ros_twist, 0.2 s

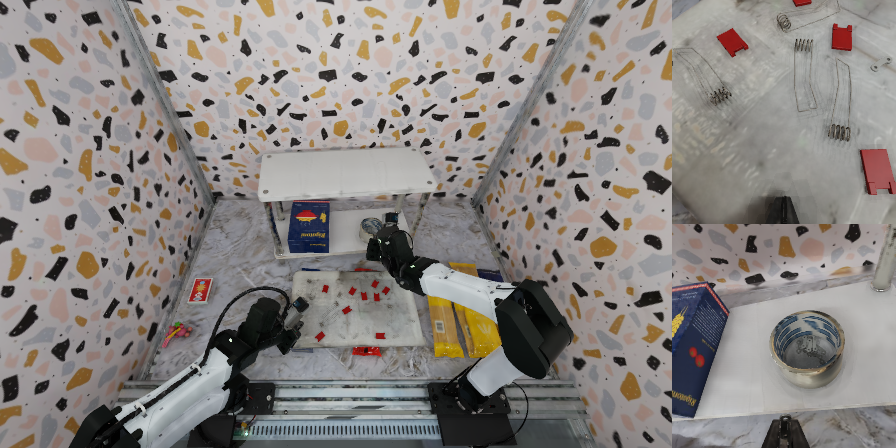R 404 -84 172, 86 16 -49, 6 -97 -23, 6. L 179 147 59, 47 -55 -69, -76 -66 1, 0. Camera -127 57 864, 65 -2 -76, -1 -100 1

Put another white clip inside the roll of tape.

right_twist: {linear: {x: 0.178, y: -0.017, z: -0.078}, angular: {x: -0.31, y: -0.43, z: -0.10}}
right_gripper: {position: 0.001}
left_twist: {linear: {x: 0.000, y: 0.000, z: 0.000}, angular: {x: 0.00, y: 0.00, z: 0.00}}
left_gripper: {position: 0.000}
